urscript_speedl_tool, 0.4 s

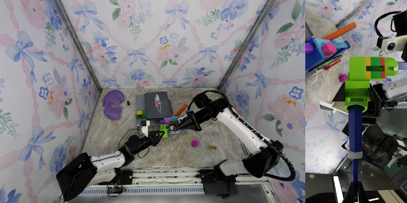R 125 554 277, -90 17 -41, 42 59 -68, 6. L 51 697 318, 85 2 53, 32 -81 -48, 30. Camera 900, 0 78 62, 100 0 0

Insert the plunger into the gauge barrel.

speedl(in_tool([0.024, -0.001, 0.005, 0.00, 0.00, 0.00]), a=5) # right
rq_move(255) # right
speedl(in_tool([0.000, 0.000, 0.000, 0.00, 0.00, 0.00]), a=5) # left
rq_move(210) # left
